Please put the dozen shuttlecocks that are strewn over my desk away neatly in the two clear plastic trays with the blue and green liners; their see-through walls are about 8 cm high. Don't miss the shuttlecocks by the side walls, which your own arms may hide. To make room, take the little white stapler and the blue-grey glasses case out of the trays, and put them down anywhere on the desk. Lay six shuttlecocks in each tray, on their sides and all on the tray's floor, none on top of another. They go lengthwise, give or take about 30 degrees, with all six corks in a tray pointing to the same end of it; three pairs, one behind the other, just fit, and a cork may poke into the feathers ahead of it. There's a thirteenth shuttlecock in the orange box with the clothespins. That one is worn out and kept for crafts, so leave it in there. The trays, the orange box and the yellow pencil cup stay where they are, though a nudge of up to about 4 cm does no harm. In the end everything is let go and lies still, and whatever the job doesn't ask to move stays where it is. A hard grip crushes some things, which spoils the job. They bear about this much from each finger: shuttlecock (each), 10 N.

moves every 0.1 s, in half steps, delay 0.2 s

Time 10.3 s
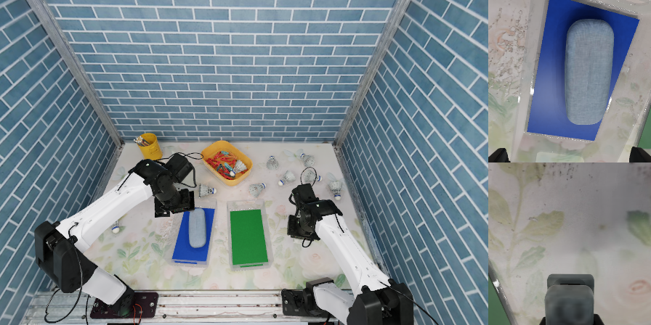C550 R549698328499598520599504484025 L448682341508599509598491518078

R493522523509498505500 L520532516503494497500
R494514513505498504500 L512522510
R497514503 L507524504
R499514498 L506524502
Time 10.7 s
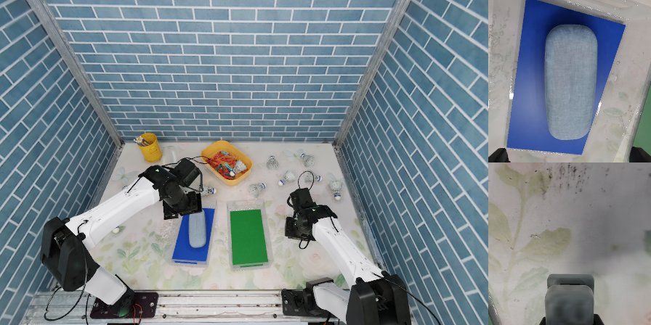C550 R548703332497597525599507485025 L453686343511599512597487519078

R499516496 L506524502
R499514496 L504520501
R501508498 L502514501
L500506500
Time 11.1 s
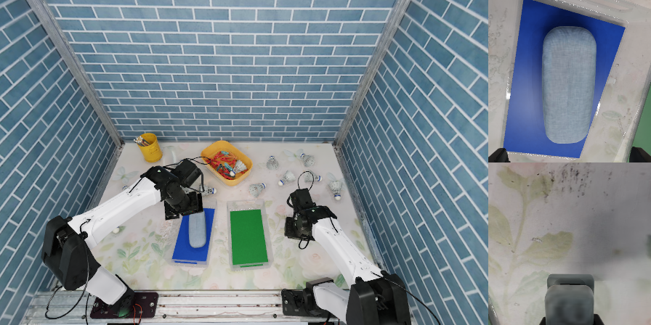C550 R548705332497597525599507486025 L454688344511599512597487520078

hold
hold
hold
hold
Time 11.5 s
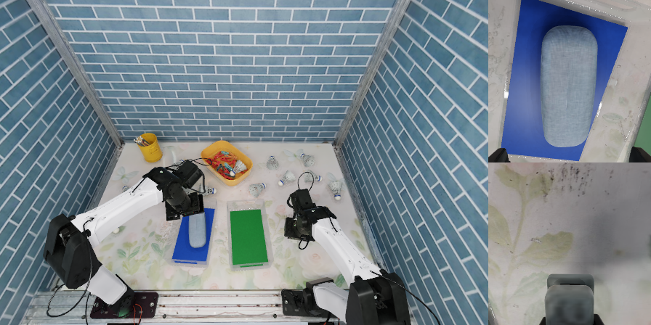C550 R548705332496597525599507486025 L454689344510599511597487520078

R501518498 L504520499502502501500
R498538499 L511540499502504499500
R497554497496500499500 L512578502503508497500
R491558502494500498500 L512600510505512491500
R489546507 L514602517507510492500
R488538511 L518592522507508490500
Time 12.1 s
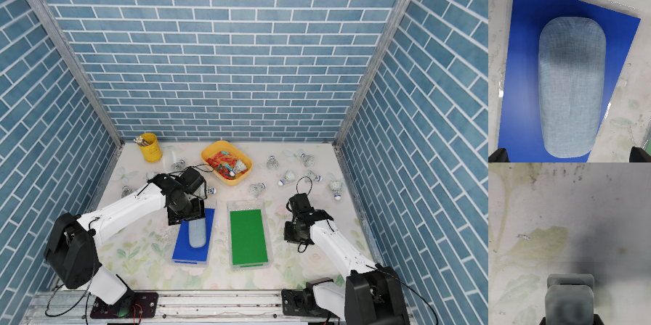C550 R548712330497598521599506486025 L454698342510599510598489519078

R489518509506502502500 L523562528510506488500
R491506510506502502500 L522544525510504488500
R493506504 L513524519508504494495
R493506504 L509512511506504495495
